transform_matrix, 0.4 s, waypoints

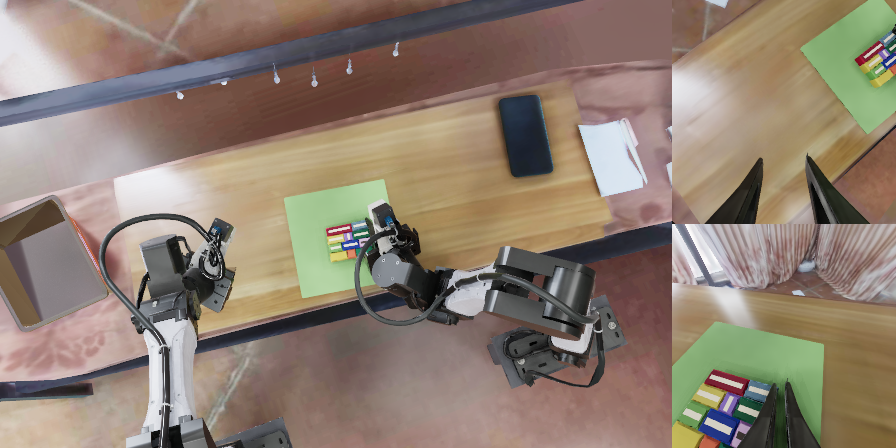R 324 -66 24, 88 11 -47, 11 -99 -3, 7. L 331 219 74, 33 -38 -86, -72 -69 3, 41. Camera 79 91 1304, 20 -7 -98, -35 -94 0
right matrix: 0.469 0.109 0.877 0.324 0.025 -0.994 0.110 -0.066 0.883 -0.030 -0.468 0.024; gripper: 0.007
left matrix: 0.608 -0.723 0.327 0.331 -0.613 -0.690 -0.385 0.219 0.504 0.033 -0.863 0.074; gripper: 0.041

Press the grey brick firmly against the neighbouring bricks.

right matrix: 0.452 0.095 0.887 0.321 0.013 -0.995 0.100 -0.075 0.892 -0.034 -0.450 0.038; gripper: 0.006
left matrix: 0.609 -0.724 0.324 0.331 -0.614 -0.688 -0.387 0.218 0.503 0.037 -0.863 0.072; gripper: 0.040
